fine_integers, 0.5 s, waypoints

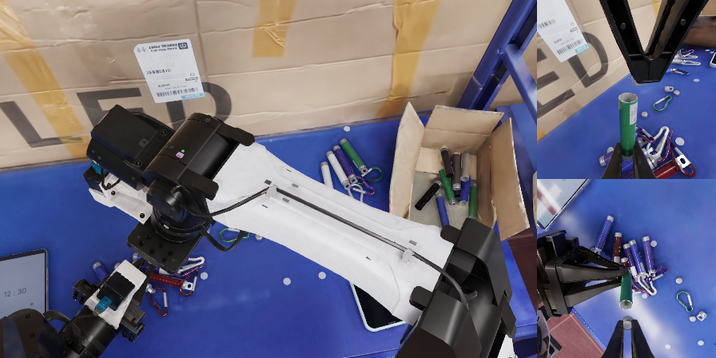R 311 145 139, 8 28 -96, 76 -64 -12, 9. L 318 184 71, 73 -66 -15, -67 -67 -31, 12. Camera 56 65 748, 47 -9 -88, -20 -98 0
31086,14523,13939,-26427,-12059,-2787,893,31800,18387,7066,18994,-11077,18447,1156

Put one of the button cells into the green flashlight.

31298,14875,15973,-26167,-12018,-3603,276,31679,18311,6734,19084,-10987,18275,0
